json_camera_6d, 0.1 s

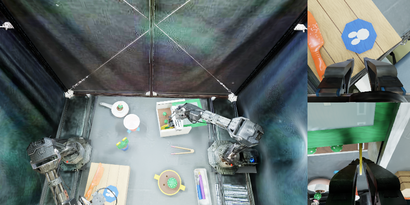R 95 141 1168, -32 52 79, 14 85 -50, 3. L -272 518 964, 28 9 96, 75 60 -27, 18. Camera 1220, 2 -43 -90
{"right": {"position": [0.095, 0.141, 1.168], "rotation": [0.939, 0.050, 0.341, 0.138, 0.852, -0.504], "gripper": 0.003}, "left": {"position": [-0.272, 0.518, 0.964], "rotation": [0.601, -0.793, -0.101, 0.750, 0.604, -0.270], "gripper": 0.018}}

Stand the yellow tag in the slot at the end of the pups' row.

{"right": {"position": [0.098, 0.147, 1.177], "rotation": [0.941, 0.041, 0.336, 0.146, 0.848, -0.510], "gripper": 0.000}, "left": {"position": [-0.272, 0.518, 0.964], "rotation": [0.602, -0.792, -0.102, 0.750, 0.604, -0.268], "gripper": 0.017}}
